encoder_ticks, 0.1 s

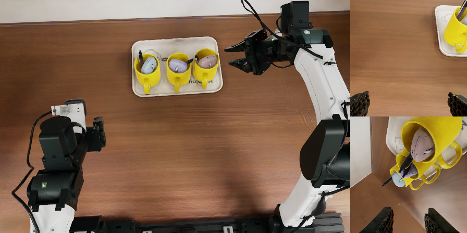R joints -2 112 98 -50 -45 63, 457 -138 213, 32 69 -65, -68 -31 -67, 28. L joints 0 48 37 -29 0 0, 280 256 205, 78 2 -63, 2 -100 0, 69. Camera 24 31 907, 35 -1 -94, -3 -100 -1
2030,3318,3157,1479,1541,2767,28,2052,2593,2472,1719,2046,2050,69

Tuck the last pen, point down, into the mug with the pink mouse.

2033,3302,3154,1475,1548,2766,28,2052,2593,2472,1719,2046,2050,69
